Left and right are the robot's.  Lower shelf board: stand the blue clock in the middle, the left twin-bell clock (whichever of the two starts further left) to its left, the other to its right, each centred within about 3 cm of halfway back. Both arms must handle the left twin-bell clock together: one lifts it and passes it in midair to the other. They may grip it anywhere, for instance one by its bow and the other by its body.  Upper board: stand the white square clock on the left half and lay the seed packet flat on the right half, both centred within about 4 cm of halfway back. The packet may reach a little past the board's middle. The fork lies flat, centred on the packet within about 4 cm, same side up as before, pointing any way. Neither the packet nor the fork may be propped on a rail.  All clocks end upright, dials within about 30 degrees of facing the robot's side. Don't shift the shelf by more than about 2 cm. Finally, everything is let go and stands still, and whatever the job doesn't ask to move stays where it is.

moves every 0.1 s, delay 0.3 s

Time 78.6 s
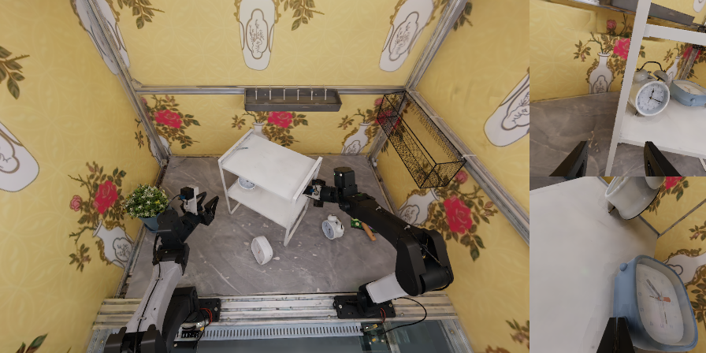C551 R535677373420544542513445583000 L456662361545506589589488456050

R501504498
R501504498
R501504498
R501504498
R501504498
R500503498
R499503498
R499502499
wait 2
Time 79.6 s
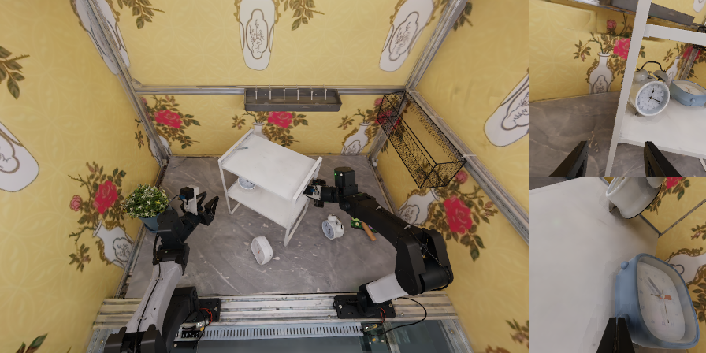C551 R535677372420544541512446583000 L456662361545506589589488456050

R504501489
R509500479
R521499471
R531497468
R524498477
R522502477497498502500
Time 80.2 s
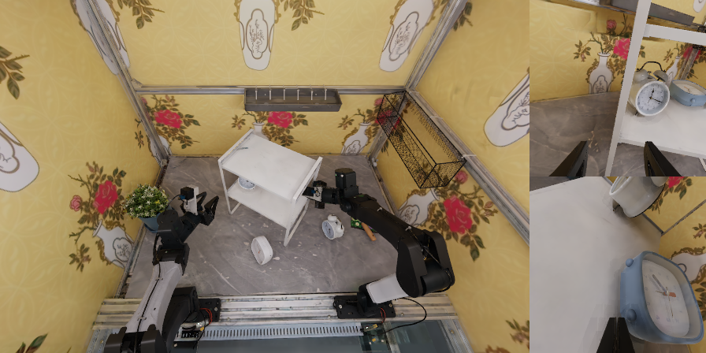C551 R537677370420545541512446584000 L456662361545506589589488456050

R521506475494498503500
R522506480487500508500
R518502488483502512500
R511503493479502515500
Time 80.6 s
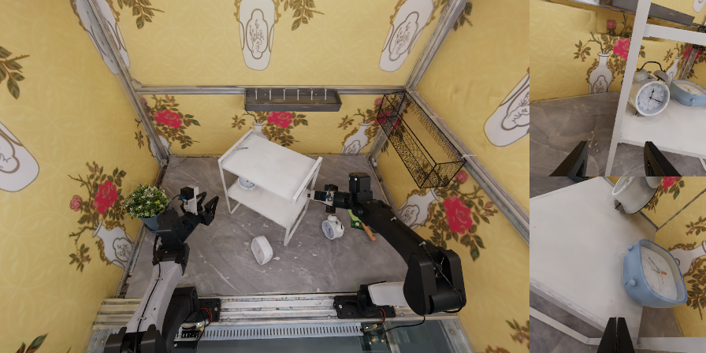C551 R546675365421544542514446583000 L456662361545506589589488456050

R508503497477503517500
R506500502477503518500
R505497505478503518500
R503496507478503519500
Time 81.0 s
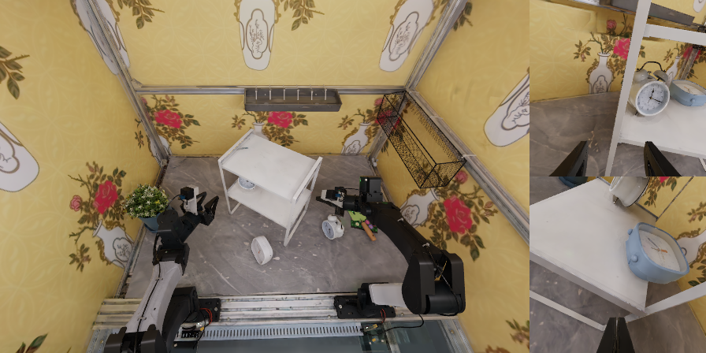C551 R553676363418542539522459589000 L456662361545506589589488456050

R503497507477504519500
R503497508477504518500
R503496511477504518500
R503495513477503518500
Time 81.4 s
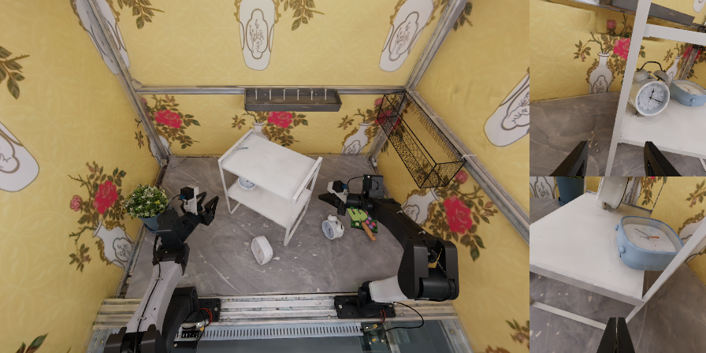C551 R556676367413536535531484594000 L456662361545506589589488456050

R502495513477503518500
R503496512477503518540
R503495512477503517540
R504495513477503517540
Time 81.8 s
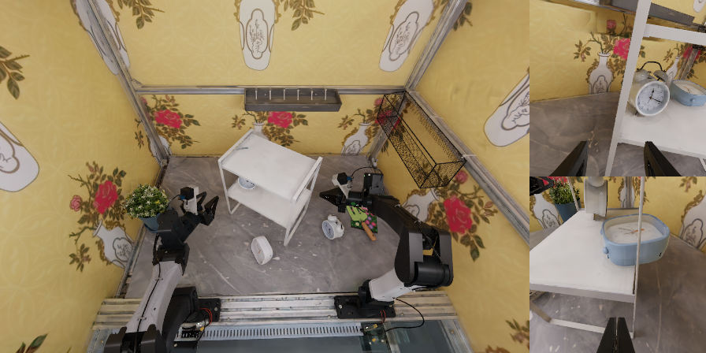C551 R558676371410529532536511593000 L456662361545506589589488456050

R504495514477502517533
R504495514477502517525
R503495515476501516509
R503495515476501515500
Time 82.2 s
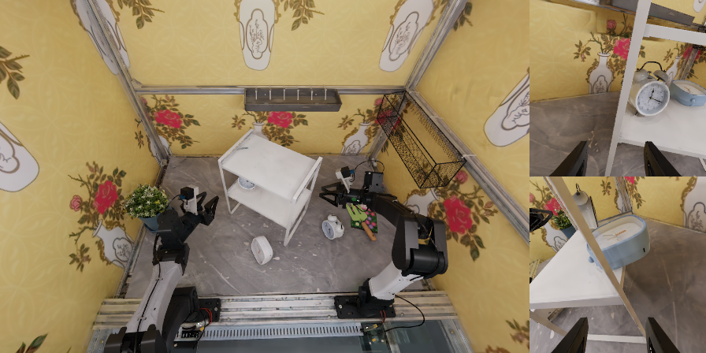C551 R560676376407522530536538585055 L456662361545506589589488456050

R503494515476501515500
R502495514476501514500
R501496514476501514500
R498496514475500513500
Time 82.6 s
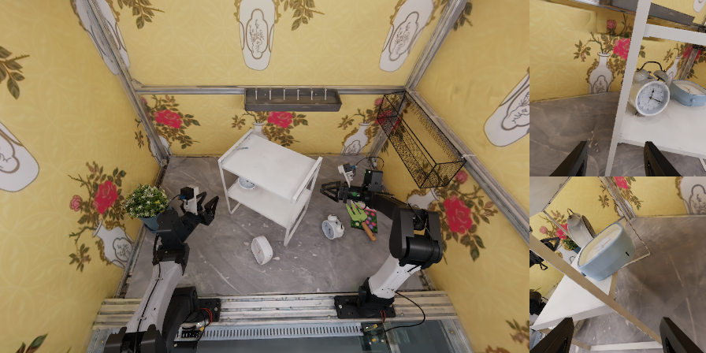C551 R562677382405515527531562572071 L456662361545506589589488456050

R494495514475499512500
R491495514475500511500
R490495515476501510500
R485495513476500510500
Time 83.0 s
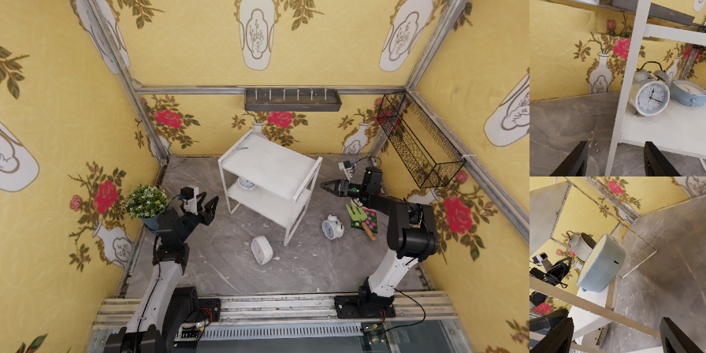C551 R563677388404509526522582553071 L456662361545506589589488456050

R484495513475500511500
R483494511477501510500
R485493510480501509500
R487493508484502507500
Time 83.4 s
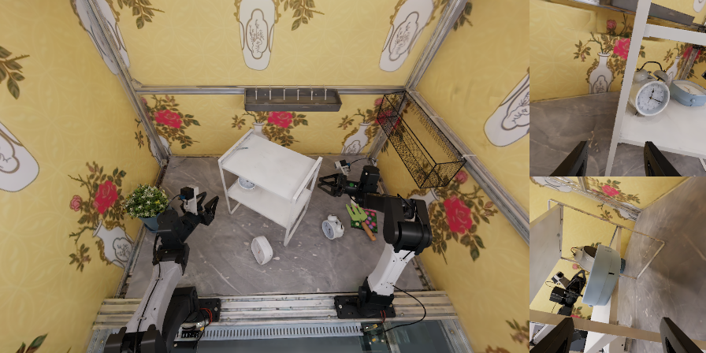C551 R561678392403506524513595529071 L456662361545506589589488456050

R491494507490502505500
R492495507491503504500
R491496508491503504500
R491497507493503504500
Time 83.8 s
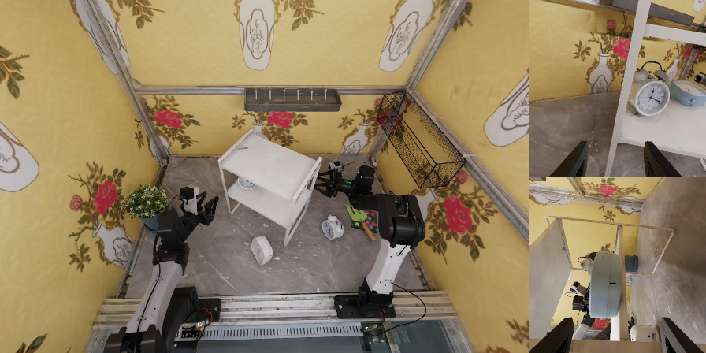C551 R557678394402503521504600508071 L456662361545506589589488456050

R494497505496502503500
R497496502
R498495502
R498497502
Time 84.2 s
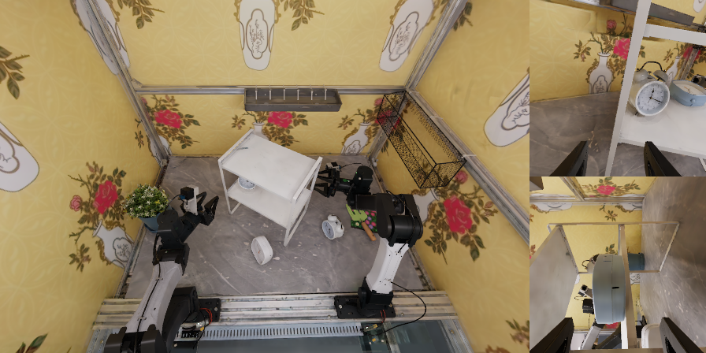C551 R555678395402501520501600498071 L456662361545506589589488456050

R498498502
R498498502502503500500
R498498502
R498498502502503500500
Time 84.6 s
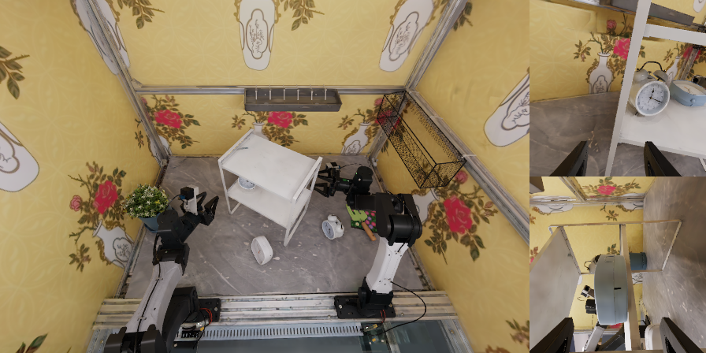C551 R555677395402500520500600497071 L456662361545506589589488456050

R499498502502503500500
R498499502
R498498502
R498498502
R498499502
R498498502502503500500
R499498502
R493494505502504500500
R488489508503506500500
R482488508503507500500
R480487508503507500500
R480486508504507500500
R482484508504507500500
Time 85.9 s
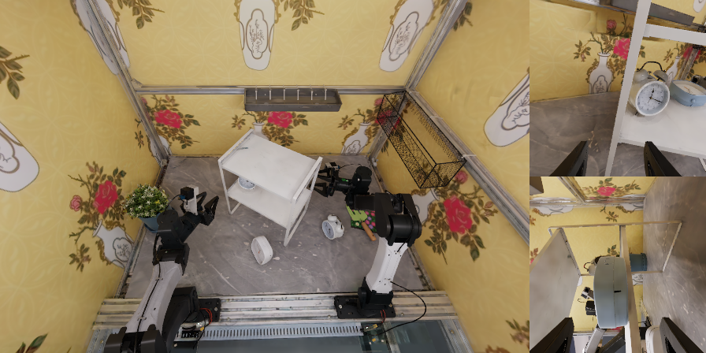C551 R553677396402501521500600496071 L456662361545506589589488456050

R483491508503506500500
R484497509502505500500
R488498508502504500500
R488498508502504500500
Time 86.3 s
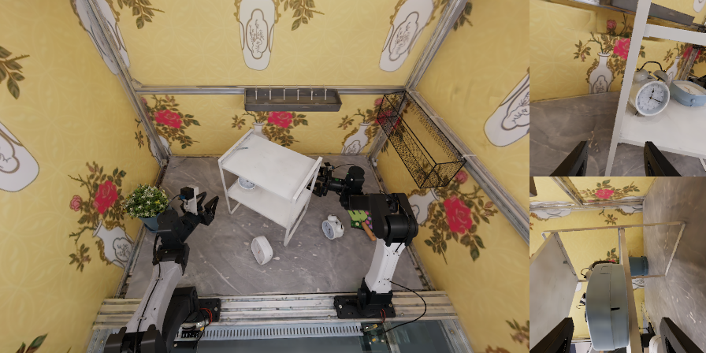C551 R547678397403501523500600494071 L456662361545506589589488456050

R487500508501504500500
R489501507501504500500
R489502507500504499500
R490502507500504499500
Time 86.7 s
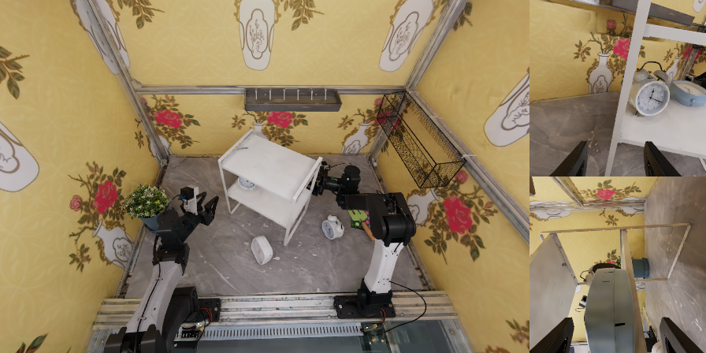C551 R543677397403501524500600495071 L456662361545506589589488456050

R492502507501503500500
R492501506502503500500
R492501505502503500500
R494497503504502500500
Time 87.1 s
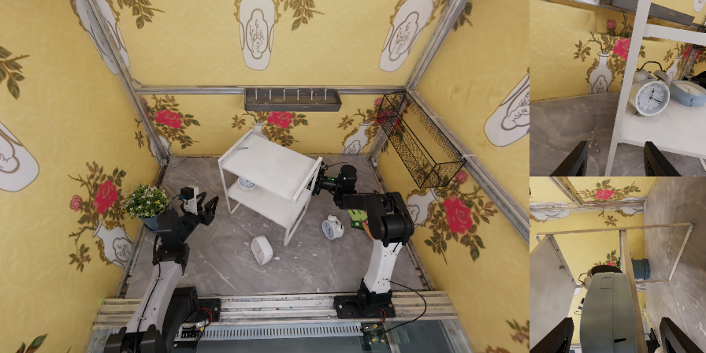C551 R540677398403502524500600494071 L456662361545506589589488456050

R496494501505502500500
R496494500505502500500
R496494501505502500500
R497494501505502500500
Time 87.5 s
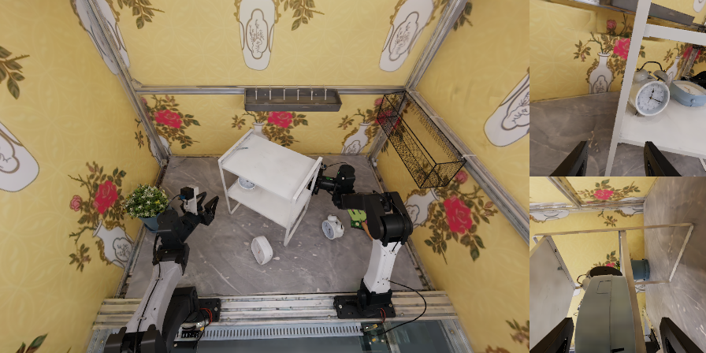C551 R539677398403502524500600494071 L456662361545506589589488456050

R496494500505502500500
R496494500505502500500
R496494500505502500500
R497494501505502500500
R496494500505502500500
R497495500504501500500
R498495500504501500500
R498495500503501500500
R498495500503501500500
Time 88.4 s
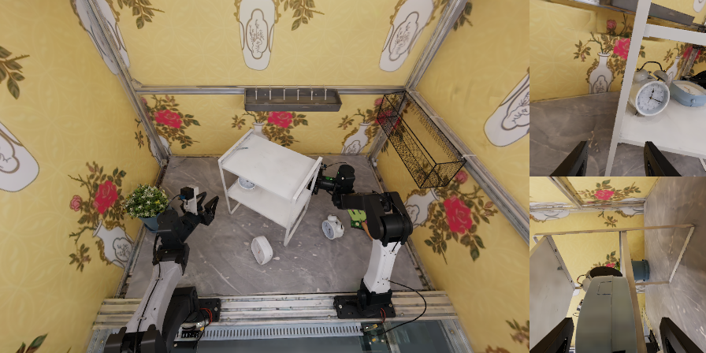C551 R539677398403502525500600495071 L456662361545506589589488456050

R498495500503501500500
R498495500503501500500
R498495500503501500500
R498495500503501500500
R499495500
R499495499
R500496499
R500496499
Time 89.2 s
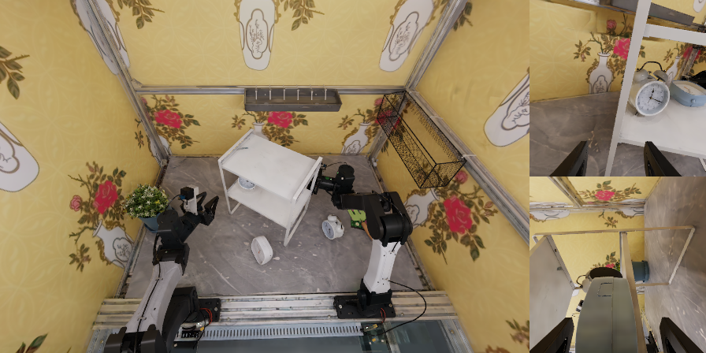C551 R538677398403501525501600496071 L456662361545506589589488456050

R500496499
R500496499
R501496499
R501496500
R501496500
R501496500
R501497500
